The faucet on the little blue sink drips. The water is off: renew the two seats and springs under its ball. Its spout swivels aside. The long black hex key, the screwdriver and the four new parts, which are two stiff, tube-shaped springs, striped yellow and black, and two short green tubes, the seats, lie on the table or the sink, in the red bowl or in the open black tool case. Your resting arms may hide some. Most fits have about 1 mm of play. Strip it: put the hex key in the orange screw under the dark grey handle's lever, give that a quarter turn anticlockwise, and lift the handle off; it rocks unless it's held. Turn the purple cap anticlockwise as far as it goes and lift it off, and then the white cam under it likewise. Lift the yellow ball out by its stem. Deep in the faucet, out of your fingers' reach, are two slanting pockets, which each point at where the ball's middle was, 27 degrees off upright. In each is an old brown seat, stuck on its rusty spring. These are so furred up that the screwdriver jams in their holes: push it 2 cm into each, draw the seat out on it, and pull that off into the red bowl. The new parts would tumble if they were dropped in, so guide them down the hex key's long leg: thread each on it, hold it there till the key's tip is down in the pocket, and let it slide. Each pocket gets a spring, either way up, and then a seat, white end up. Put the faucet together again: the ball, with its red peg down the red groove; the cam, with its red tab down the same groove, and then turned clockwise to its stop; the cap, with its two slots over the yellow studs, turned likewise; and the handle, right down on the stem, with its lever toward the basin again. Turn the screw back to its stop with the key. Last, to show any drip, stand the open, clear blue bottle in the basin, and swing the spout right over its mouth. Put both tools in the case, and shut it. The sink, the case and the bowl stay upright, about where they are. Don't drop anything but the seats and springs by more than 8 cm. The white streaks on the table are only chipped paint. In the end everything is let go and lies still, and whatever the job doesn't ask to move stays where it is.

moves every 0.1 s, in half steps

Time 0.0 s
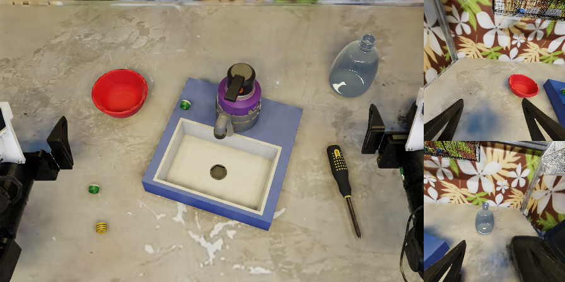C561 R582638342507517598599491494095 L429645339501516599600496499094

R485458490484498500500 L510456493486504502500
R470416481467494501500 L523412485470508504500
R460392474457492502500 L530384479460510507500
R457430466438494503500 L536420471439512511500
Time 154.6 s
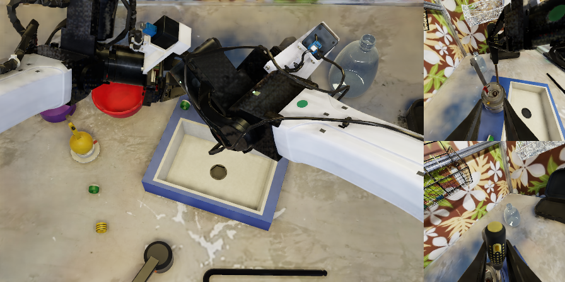C561 R537619350555532578568537437028 L503631352597525503499516401033

R423592513485480535490
R423592513483478538490
R422592511483478538490
R422592511483478538490
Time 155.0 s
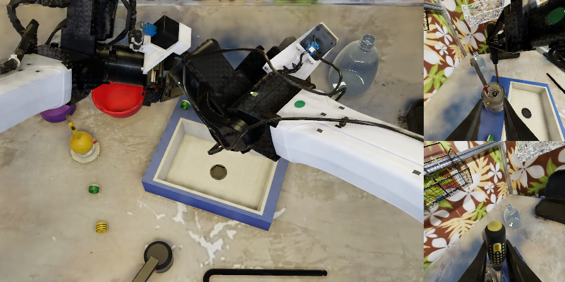C561 R537619350555530577568537437028 L503631352597525503499516401033

R422592511483478538490
R422592511482478538490
R422592511482476538490
R422592511482476538490
R430568511482476540490
R439546511480476541490
R446534509480476541490
R452522507480476541490
R457508502482476538490
R462494498485478535490
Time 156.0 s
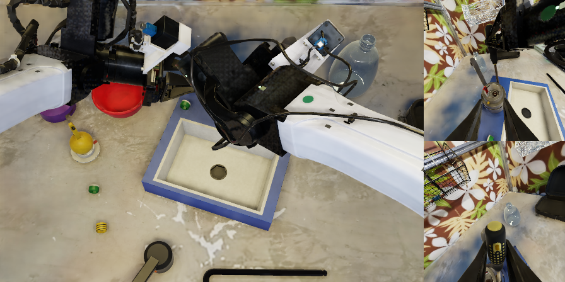C561 R538619351553536577567538436028 L503631352597525503499516401033

R465484493488478530490
R468474490491480527490
R474468489494484522490
R480464489495486520490
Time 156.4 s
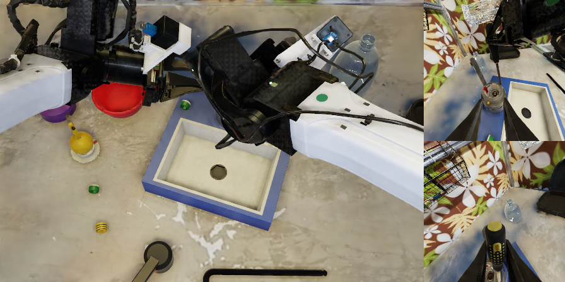C561 R538618350548541577567540437028 L503631352597525503499516401033

R483470490496488516490
R483474492495488514490
R484482494494490510490
R494498487487490497490
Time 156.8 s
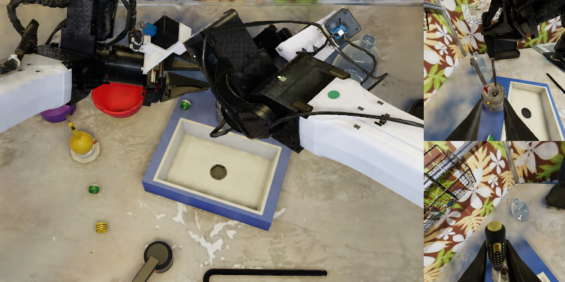C561 R535613352543540581561553441028 L503631352597525503499516401033

R501510481480490489490
R504516478477488486490
R506514478479490483490
R509512481481492484490
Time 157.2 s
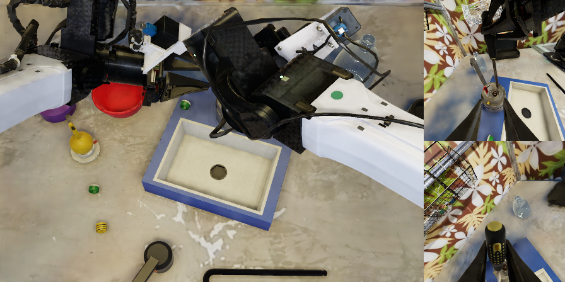C561 R534613351540543581563552442028 L503631352597525503499516401033

R512514484483496484490
R511514489486498487490
R508512492491500490490
R505506496496500495490
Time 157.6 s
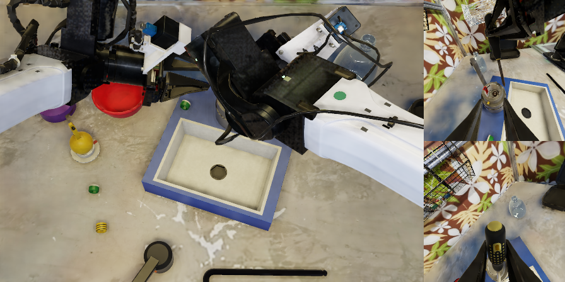C561 R535614350541545579567545440028 L503631352597525503499516401033

hold
hold
hold
R494510502
R490516501
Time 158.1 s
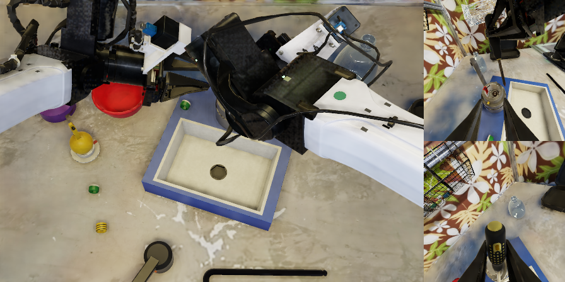C561 R535614349541546579567544440028 L503631352597525503499516401033

R486522502
R486524502
R489528505
R490534507
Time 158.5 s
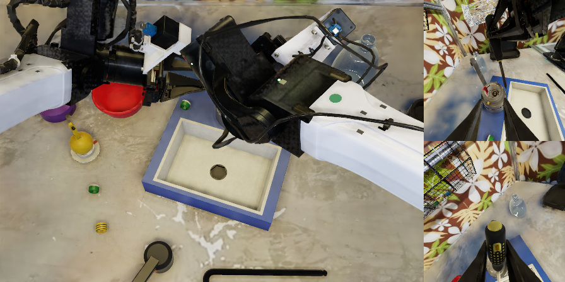C561 R534615349540546580568544441028 L503631352597525503499516401033

R490536507
R490538507
R491536505
R495532504
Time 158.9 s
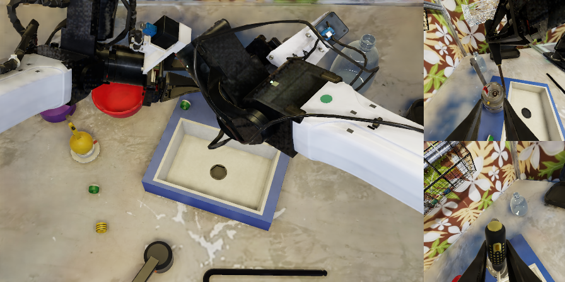C561 R532617350539546580567545441028 L503631352597525503499516401033

R497528503
R499526502
R499526502
R501522502
